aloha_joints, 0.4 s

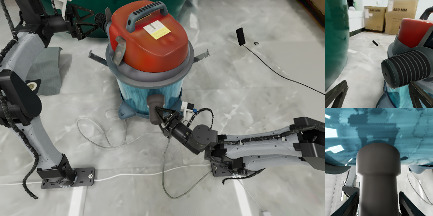R joints 75 73 22 50 30 91, 174 -20 216, 71 71 -1, -1 -1 -100, 61. L joints 3 117 111 -6 75 11, 515 210 358, 30 -95 -6, -95 -30 4, 93. Camera -83 -1 727, 48 -7 -87, -7 -100 4
[0.044, 2.050, 1.935, -0.108, 1.308, 0.183, 1.00, 1.314, 1.277, 0.381, 0.880, 0.530, 1.580, 0.65]

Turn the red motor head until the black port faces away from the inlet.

[-0.006, 2.161, 2.066, -0.043, 1.205, 0.101, 1.00, 1.314, 1.278, 0.381, 0.881, 0.529, 1.580, 0.48]
